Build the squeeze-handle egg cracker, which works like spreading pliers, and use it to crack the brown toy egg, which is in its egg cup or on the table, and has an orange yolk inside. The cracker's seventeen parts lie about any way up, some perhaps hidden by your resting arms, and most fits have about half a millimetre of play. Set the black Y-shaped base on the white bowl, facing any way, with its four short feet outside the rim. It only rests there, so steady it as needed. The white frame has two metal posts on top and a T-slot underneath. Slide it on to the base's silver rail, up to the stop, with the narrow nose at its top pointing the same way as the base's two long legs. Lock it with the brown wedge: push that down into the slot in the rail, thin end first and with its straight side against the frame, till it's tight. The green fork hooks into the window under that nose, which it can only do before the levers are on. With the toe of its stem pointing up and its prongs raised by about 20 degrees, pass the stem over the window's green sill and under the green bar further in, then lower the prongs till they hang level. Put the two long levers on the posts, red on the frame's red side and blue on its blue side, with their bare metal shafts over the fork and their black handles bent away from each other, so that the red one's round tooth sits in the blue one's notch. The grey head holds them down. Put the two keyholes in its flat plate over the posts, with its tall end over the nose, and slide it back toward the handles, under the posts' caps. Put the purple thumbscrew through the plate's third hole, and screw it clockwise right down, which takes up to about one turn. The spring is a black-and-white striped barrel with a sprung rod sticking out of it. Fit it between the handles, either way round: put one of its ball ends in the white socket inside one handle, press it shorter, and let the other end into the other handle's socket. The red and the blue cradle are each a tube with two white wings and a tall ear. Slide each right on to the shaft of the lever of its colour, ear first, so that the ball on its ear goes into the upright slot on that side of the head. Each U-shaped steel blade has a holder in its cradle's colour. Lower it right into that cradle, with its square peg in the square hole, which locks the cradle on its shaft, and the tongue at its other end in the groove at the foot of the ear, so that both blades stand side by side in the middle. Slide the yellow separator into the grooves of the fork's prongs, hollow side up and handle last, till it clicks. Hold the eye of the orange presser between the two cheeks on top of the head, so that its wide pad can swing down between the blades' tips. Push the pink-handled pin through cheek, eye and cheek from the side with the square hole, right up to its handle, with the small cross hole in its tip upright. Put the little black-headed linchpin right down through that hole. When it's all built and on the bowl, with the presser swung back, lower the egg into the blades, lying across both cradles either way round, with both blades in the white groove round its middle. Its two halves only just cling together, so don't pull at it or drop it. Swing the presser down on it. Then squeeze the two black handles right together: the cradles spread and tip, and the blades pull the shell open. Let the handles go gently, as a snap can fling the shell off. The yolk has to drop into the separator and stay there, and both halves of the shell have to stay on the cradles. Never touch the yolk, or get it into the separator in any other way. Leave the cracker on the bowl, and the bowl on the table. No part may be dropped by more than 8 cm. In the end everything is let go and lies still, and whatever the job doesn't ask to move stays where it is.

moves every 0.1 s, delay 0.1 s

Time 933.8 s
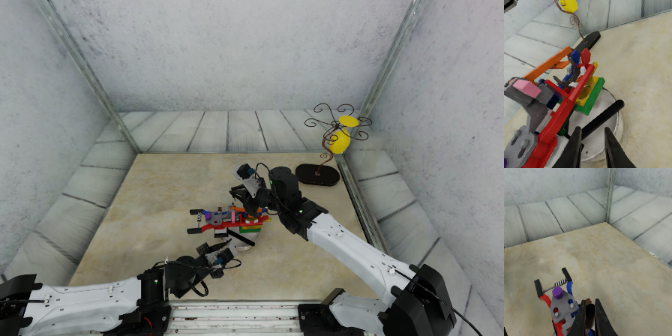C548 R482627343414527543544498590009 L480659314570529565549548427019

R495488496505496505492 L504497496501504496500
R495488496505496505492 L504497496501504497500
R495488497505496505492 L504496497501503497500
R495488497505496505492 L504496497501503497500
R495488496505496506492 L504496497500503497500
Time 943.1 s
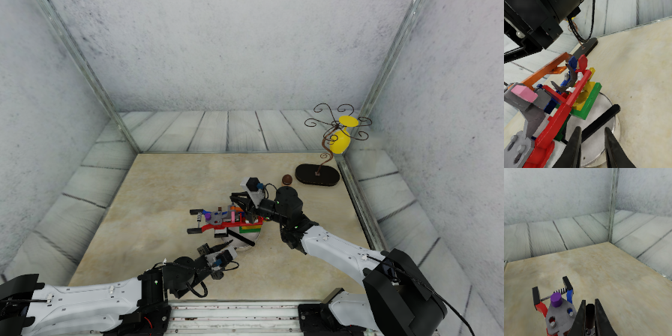C548 R482633342409504542542497591009 L481658313573525563548547426019

R500507501
R500507501
R500507501
R500507501
R500507501
R500507501
R500506501
R500506501
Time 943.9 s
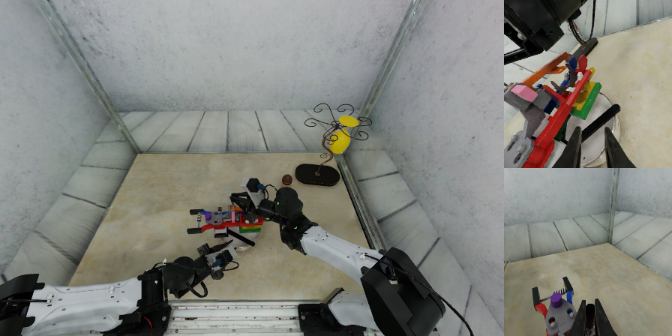C548 R482633342409503541541496591009 L481658313573525563548547426019

R500505501
hold
hold
hold
hold
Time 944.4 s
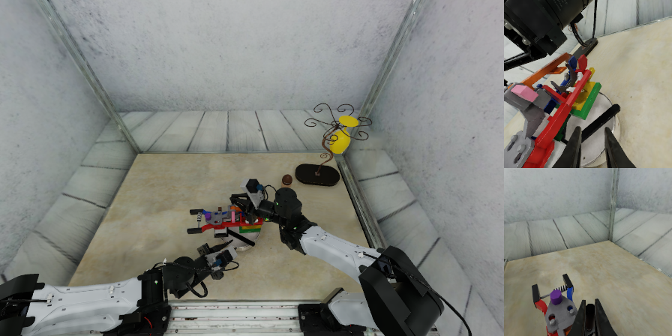C548 R482635342409504541541498591009 L481658313573525563548547426019

R501498501
R501497501
R500497500
R500499499501500501509
R500500499
R501502500
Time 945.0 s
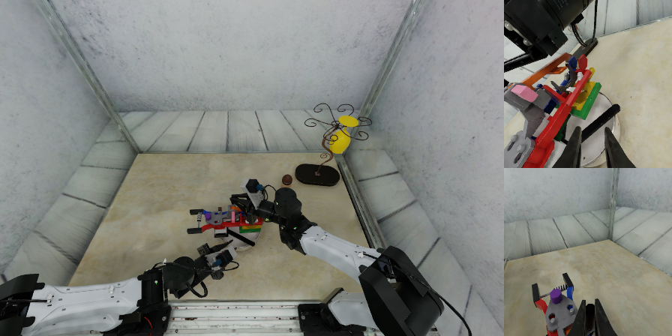C548 R482636342409505541541498591009 L481658313573525563548547426019

R500503500
R500504500
R500503500
hold
hold
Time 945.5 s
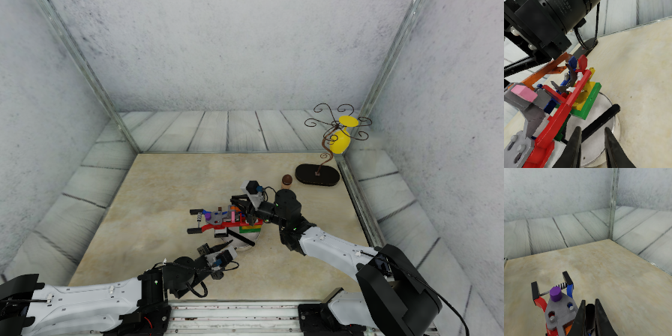C548 R482637342409505541541498591009 L481658313573525563548547426019

hold
hold
hold
hold
hold
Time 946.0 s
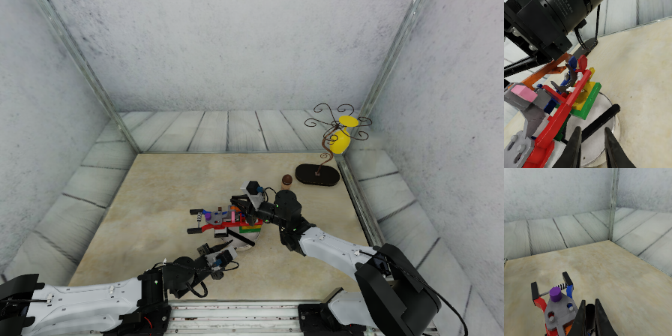C548 R482637342409504541541497591009 L481658313573525563548547426019

hold
R500501500500501500514
R500501500500501500511
R500500499500500500505
R498496498
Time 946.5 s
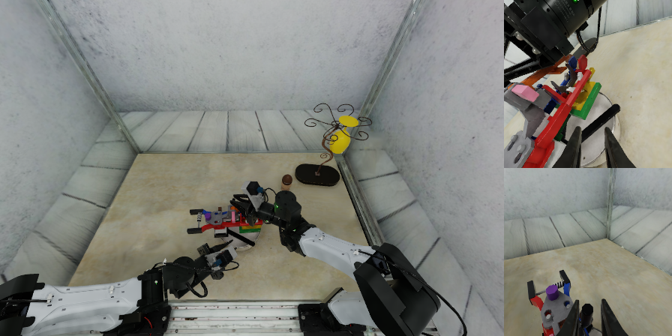C548 R482638343410505544544497590021 L481658313573525563548547426019

R498495497
R497495496501497501500
R497495496501497501500
R497495496501497501500
R497495496501497501500
R498495496501497501500
R498495496501497501500
R498495497
R498495497
R498495497
R498495497
R498495497
R498495497
R498495498
R499495499
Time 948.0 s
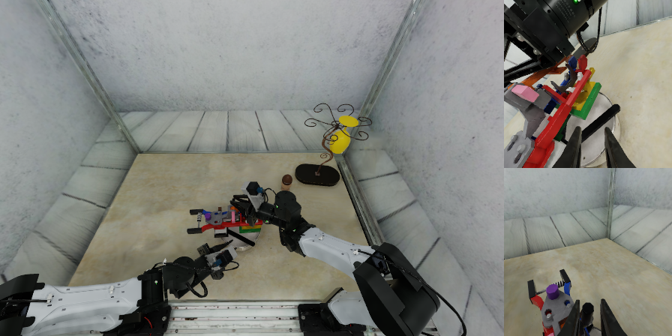C548 R482639343410505543543498590020 L481658313573525563548547426019

R499495500
R500495500
R500495500
R500495501
R500495501
R500495501
R500495501
R500495501
R513494495 L509499475491500503518
R526494489 L518497449482500506518
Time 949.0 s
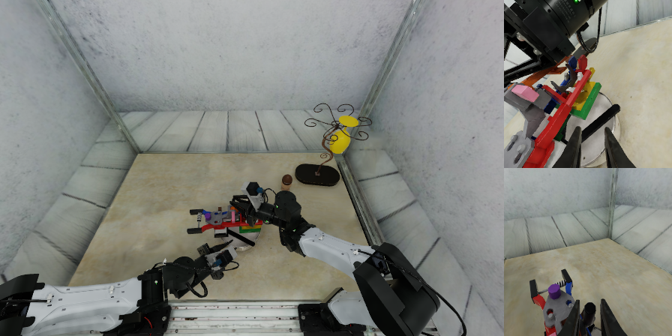C548 R482639342409505542542498591020 L481659312573526563547546425023

R535492491499502500540 L521484434477493508510
R539494497497504498540 L513476439476481510500
R538496520490516495537 L504473463481464510500
R539500538482527493517 L497476484487451511500
R545506554478537491509 L496482518495443508500
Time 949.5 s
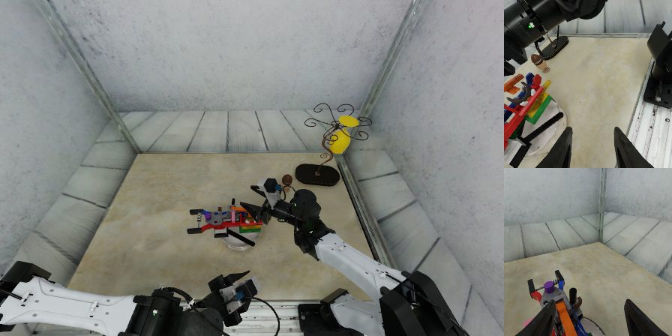C548 R495631344413503550550498587071 L497644283571544555549525417036

R555513563477545491500 L495483541501439504500
R566535560476548490500 L492491564504440501500
R571555555475549489500 L487499578505443500500
R574569545477546488500 L477508585505448501500
R574570537481544488500 L475512582504453502500
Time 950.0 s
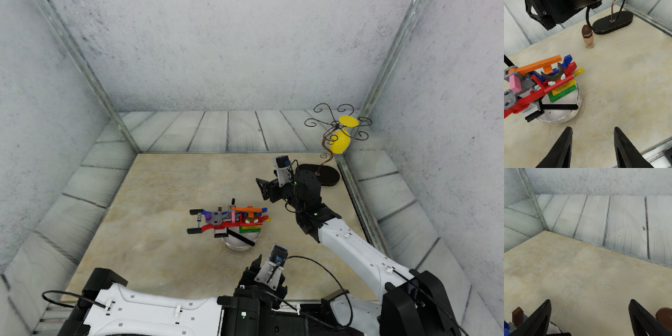C548 R513636366448525582585507552076 L507641297521552583592519466036

R570566527486541488500 L472516568504467504500
R566565520489539488500 L472517557504478505500
R552558518492529491500 L477509532504489506500
R541547521497520494500 L488503515504495505500
R526525516501512497500 L494500505504498505500
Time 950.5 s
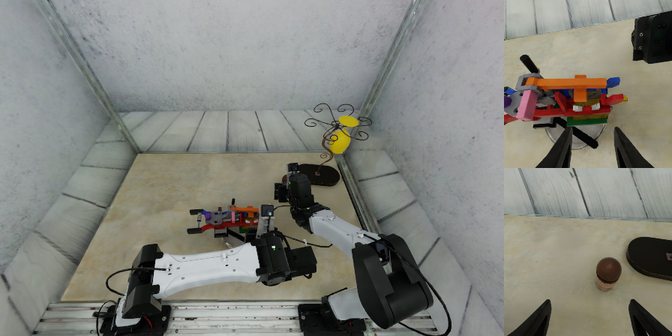C548 R535662377490547588599500511076 L501647321489552585599516503036

R516509509503507499500 L495500502504499506500
R508499503503505499500 L495500502504499506500
R507499501502504500500 L495500502504500506500
R506501499501504499500 L495500502504500506500
R507501499501504499500 L495500502503500507500
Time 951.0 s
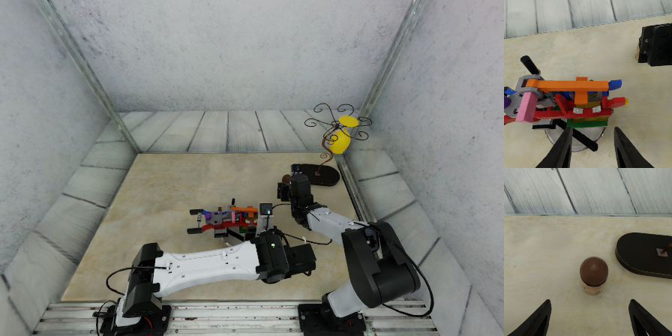C548 R539666380496546589600498505076 L501647321489552585599515504036

R506501499501503499500 L494499501503500507500
R507502499501503499500 L494499501503500507500
R506502499501503499500 L494499501503500507500
R506503499 L494499502503499507500
R506503498 L494499502503499507500
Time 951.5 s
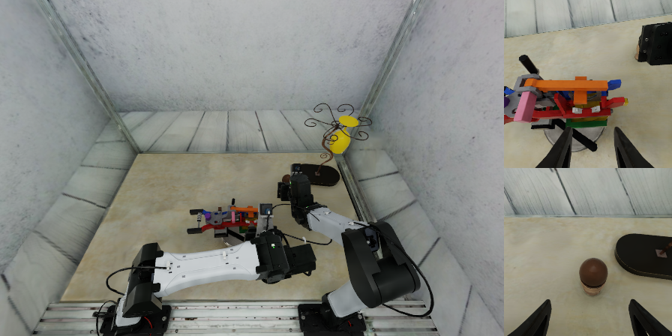C548 R539665380496545589600498505076 L501647321489552585599515504037

R506504498500503499500 L494499501503500507500
R506504498 L494499501503500507500
R506504498500503499500 L494499502504500507500
R506504498500503499500 L494499502503500507500
R506504498500503499500 L494499501503500507500
R506504498500503499500 L494499501503500507500
R506504498500503499500 L494499501503500507500
R505504498 L494499502503500507500
R504503498 L494499502503499507500
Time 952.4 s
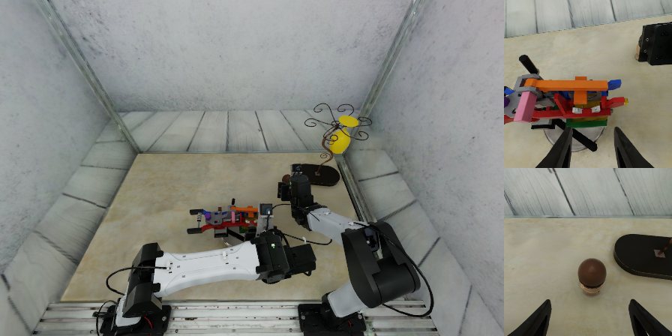C548 R539665380498545589600498504076 L501647321489552585599515504037

R502502499 L494499501503499507500
L494499501503500507500
L494499502503500507500
L495499502503500507500
L495499502504500507500
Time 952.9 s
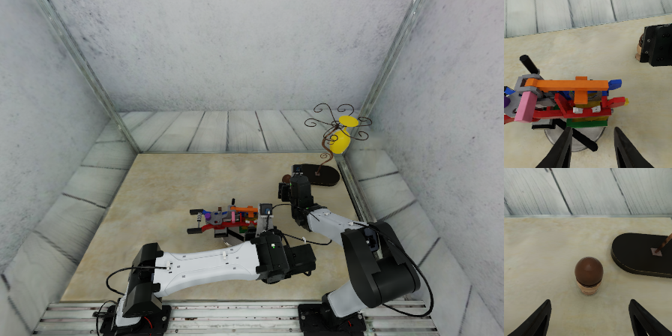C548 R540666380499545589600497502076 L501647321489552585599515504037

L492504509503499508500
L489509515503499509500
L488513518503500511500
L488509516503500510500
L490503516504500507500
L492499514504500506500
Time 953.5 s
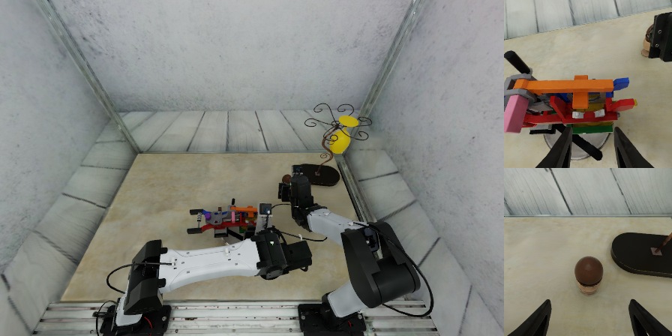C548 R540666380499545589600497502076 L500652325487552584598519503037

L491498514504500506500
L490495514504500505500
L490495511504500505500
L490493510504499505500
L491492510504499504500
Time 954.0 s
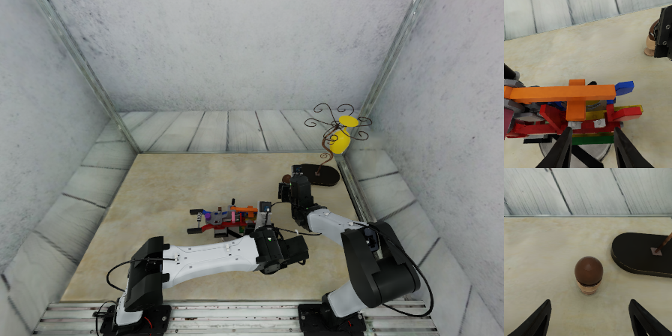C548 R540666380499545589600497502076 L499656328487552584598521503037

L490492511504499504500
L490492510504499504500
L490491507504499505500
L490489505504499504500
L490489504503499504500
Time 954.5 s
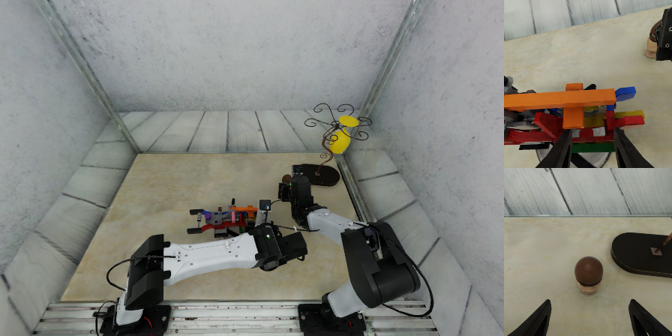C548 R540666380499545589600497502076 L500656330487552584598521503037

L490489504503499505500
L489489504503499505500
L489489503503499505500
L489489503503499504500
L489489504504499504500
L490489504504499504500
L490490504503499505500
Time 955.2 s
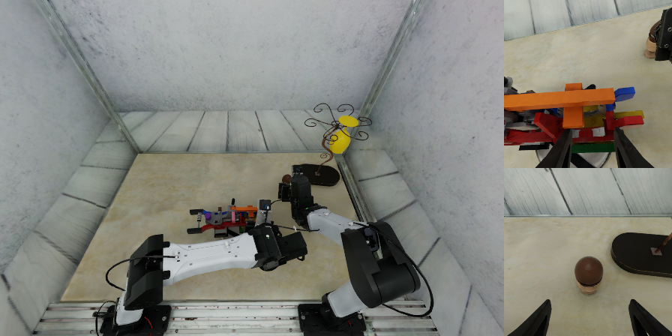C548 R540666380499545589600497502076 L500656330487552585598521502037

L490490504503499505500
L490490504503499505500
L490489504503499504500
L490490504503498504500
L490490503503498504500
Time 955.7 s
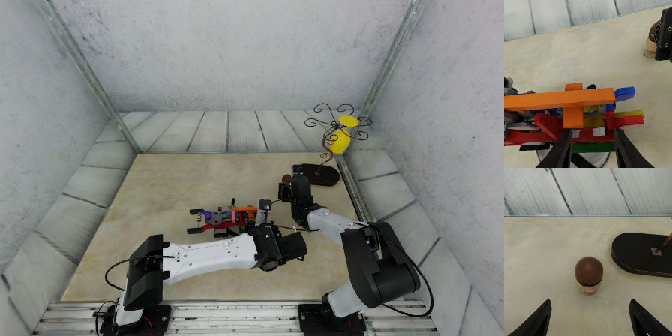C548 R540666380499545589600497502076 L500656330487552585598521502037

L490490503503498504500
L490490504503498504500
L490490504503498504500
L490489504503499504500
L490490504503498504500
L490490504504498504500
L490490504504498504500
L490490504503498504500
L490490504503498504500
L490489504503498504500
L490489503504498504500
L490490504504498504500
L490490504503498504500
L490490504503498504500
L490490503503498504500
L490490504503498504500
L490490504503498504500
L490489504504498504500
L490490503503498504500
L490490504503498504500
L490490504503498504500
L490489504504498504500
L490490504504498504500
L490490504503498504500
L490490504503498504500
L490489504504498504500
L490489504503498504500
L490490504503498504500
L490490504504498504500
L490490503503498504500
L490489504503498504500
L490489504503498504500
L490490503503498504500
L490490504504498504500
L490489504504498504500
L490490504503498504500
L486485505505498506500
L482480506506497507500
L482480506506497507500
L483481506506497507500
L486482506506498505500
L487482505506498504500
L488483505505498504500
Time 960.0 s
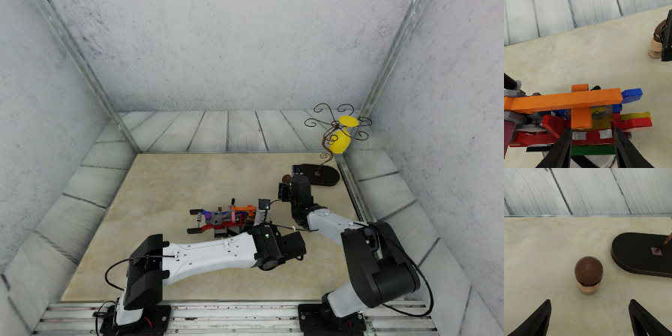C548 R540666380499545589600497502076 L498655331485550585597524503037

L489485504505498504500
L489486504505498504500
L489486504505498504500
L489487504504498504500
L489487504504498504500
L489487504504498504500
L489487504504498504500
L489487504504498504500
L491488504504498504500
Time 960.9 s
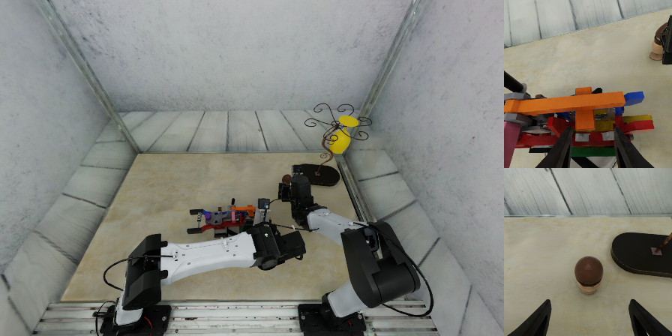C548 R540666380499545589600497502076 L497654331484549586597525504037

L494489503503499502500
L497492501
L499495500
L499496500
L500498500
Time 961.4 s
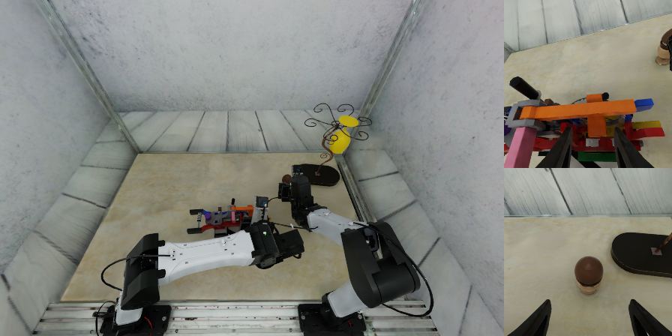C548 R540666380499545589600497502076 L495652332482547587596527505037

hold
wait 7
L503502500
L505504499499500498500
L507507498498501497500
L507509498498501497500
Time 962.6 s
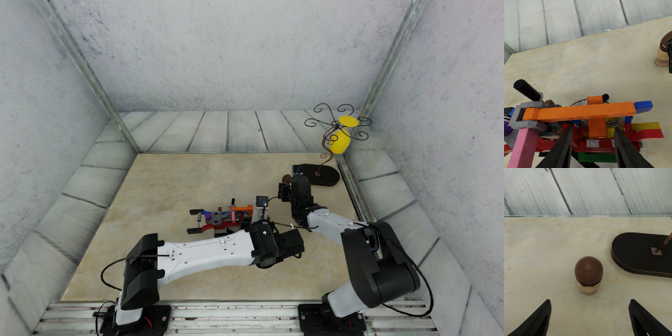C548 R540666380499545589600497502076 L495651332482546587596526506037

L506509498498501498500
L505510497
L504510497
L504510497
L504510497
L504510497
L503510498
L503510498
L504510498
L504510497
L504510497
L504510497
L504510497
L504510497
L503510498
L503510498
L503510498
L503510498
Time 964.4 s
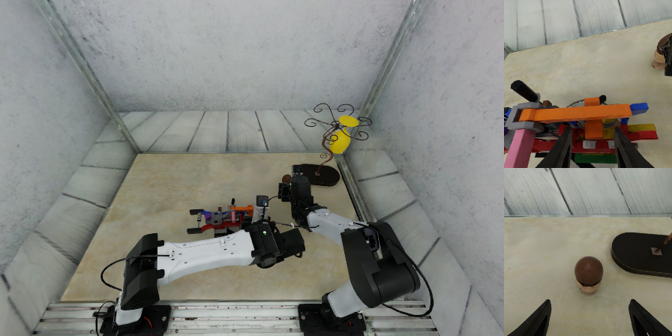C548 R540666380499545589600497502076 L496651332483546587597524506037

L502510498
L502510498
L502509498
L502510498497501501500
L502510498497501501500
L501509498497501501500
L501509498497501501500
L501509498497501501500
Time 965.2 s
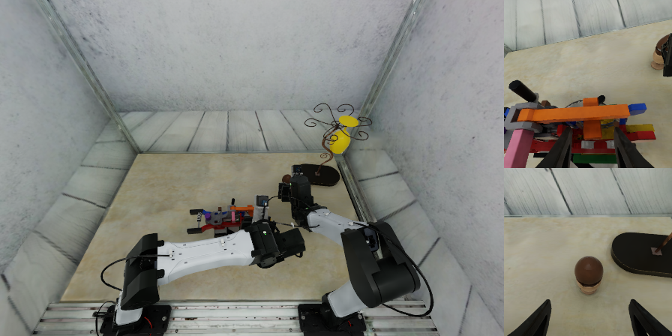C548 R540666380499545589600497502076 L497651332484546587597523506037

L501509498498500502500
L500509499499500502500
L500509499
L500509500
L500509499
L501509499
L501509499
L501509499
L500509500
L500509499
L501509499
L501509499
L500509499
L500509499
L500509499
L501509499
L500509499
L500509500
L500509500
L500509499
L501509499
L501509499
L500509500
L500509500
L500509500
L501509499
L501509499
L500511500499500503494
L498514502499499504494
L498515502499499504500
L499513501499500503500
L500510501
L500510501
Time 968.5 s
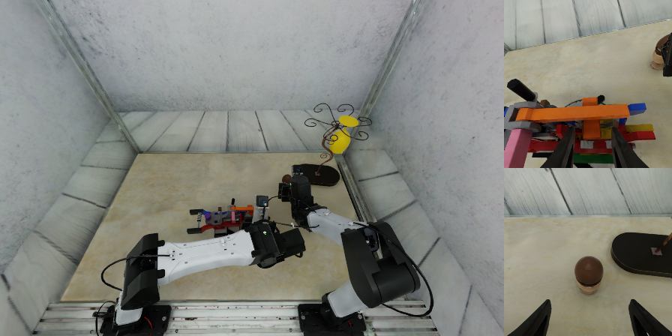C548 R540666380499545589600497502076 L497651332484546587597523506031

L500509501
L500509501
L500509501
L500509501
L500508501
L499507501
L499505500
L499503500
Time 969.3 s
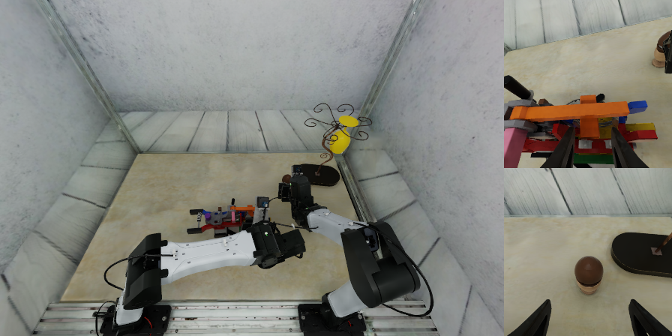C548 R540666380499545589600497502076 L497653332483546587597524506031

L499503500
L499503500
L499503500
L499503500
L499503500
L499503500
L499502500
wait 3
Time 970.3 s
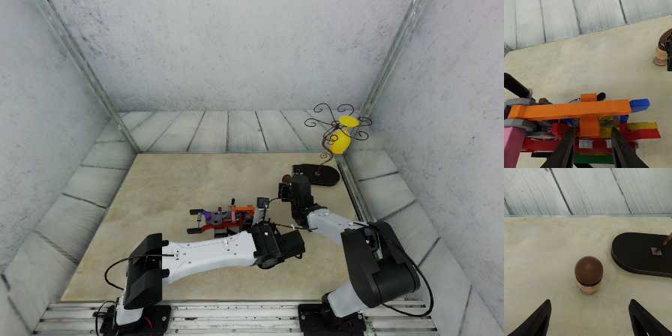C548 R540666380499545589600497502076 L496654332483546587597525506031

hold
L500500501500500500495
L500500501500500499495
L500499501500500499495
L500499500500500499495
L500498500500500499495
L500498500500500499495
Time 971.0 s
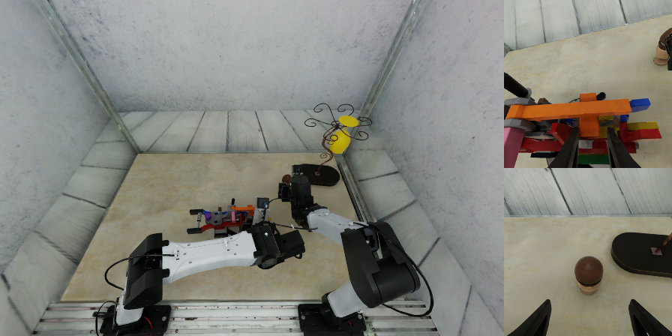C548 R540666380499545589600497502076 L496654332483546587597525506023

L500498500500500499495
L501498500500500499495
L501498500500500499495
L501498500500500499495
L501498500500500499495
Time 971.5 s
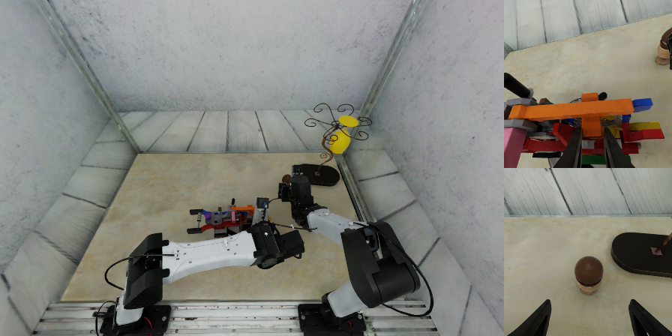C548 R540666380499545589600497502076 L496654332482546587596526506018

L502498500500500498509
L502498500
L502498500
L502498500
L501498500
L501498500
hold
L501498500
L501498500
L501498500
L501498500
L501498500
L501498500
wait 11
L502494500501500491500
L504490500502500483500
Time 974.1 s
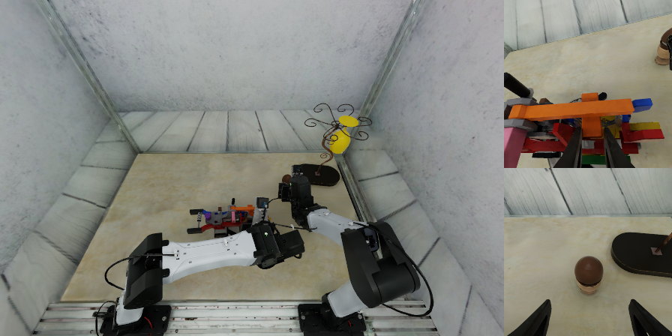C548 R540666380499545589600497502076 L496654333483546587597525506018

L504487500502500477500
L504485500503500474500
L503484501503500473500
L502484501504499473500
L501484501504499473500
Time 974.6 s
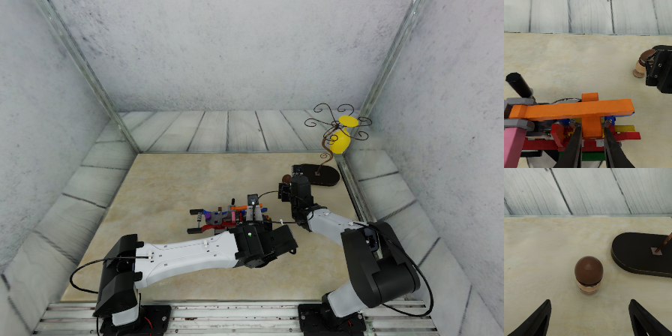C548 R540666380499545589600497502076 L497650332497548588600496505018

L501484501504499473500
L500485501504499472500
L499484502503499472500
L497484502503498472500
L496484502503498472500
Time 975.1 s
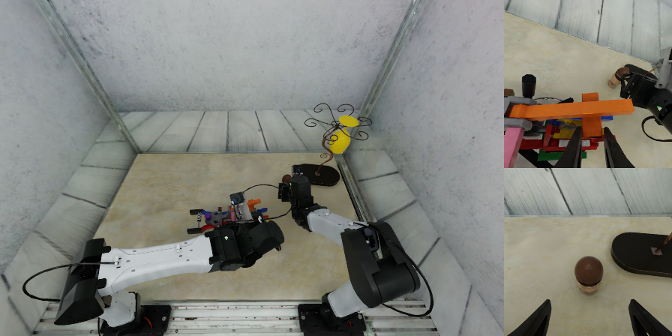C548 R540666380499545589600497502076 L497645332514544589592462504018

L495485501504498472500
L494486501504498471500
L493486501503499471500
L493487502503499471500
L492488501503499472500
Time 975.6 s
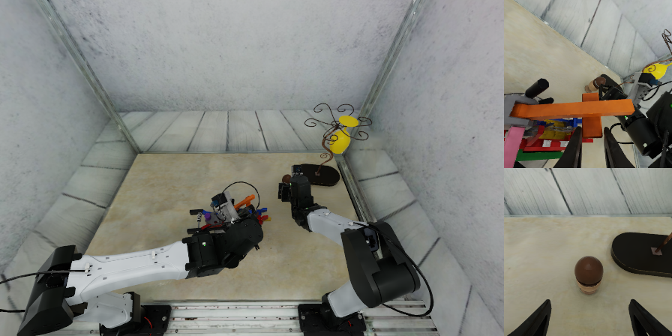C548 R540666380499545589600497502076 L496640332527534590573432503018

L491489501503498472500
L490489501503498472500
L489490501503499471500
L489491501503499471500
L488491501503499471500
